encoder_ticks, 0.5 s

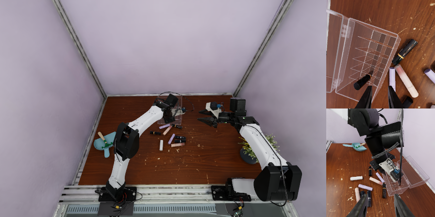R joints 3 76 64 -27 -65 -46, 324 -147 272, 32 91 -28, 95 -28 16, 40. L joints -36 123 109 -50 -6 42, 431 8 115, 43 -18 -89, -89 -26 -37, 25. Camera -116 46 872, 64 1 -77, -1 -100 -2
2080,2911,2781,1743,1308,1527,40,1636,3447,3290,1484,1979,2522,25

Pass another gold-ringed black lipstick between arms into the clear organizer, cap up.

2080,2911,2781,1743,1308,1527,40,1588,3509,3396,1365,1972,2771,25
